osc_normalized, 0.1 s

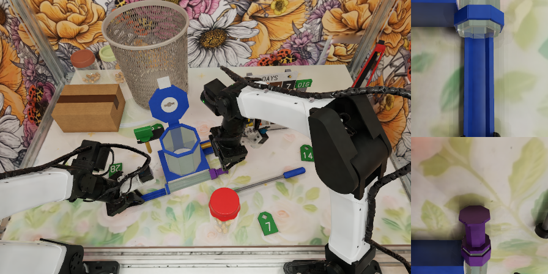R 281 -49 77, -6 17 -98, -94 -35 0, 50. L 197 187 15, 18 -50 -85, -94 -33 0, 20. Camera -123 -23 721, 60 3 -80, 0 -100 -3

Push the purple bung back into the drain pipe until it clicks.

[0.003, -0.067, 0.004, 0.002, -0.007, 0.146, -0.04, 0.005, -0.005, 0.001, 0.000, 0.000, 0.000, 0.21]
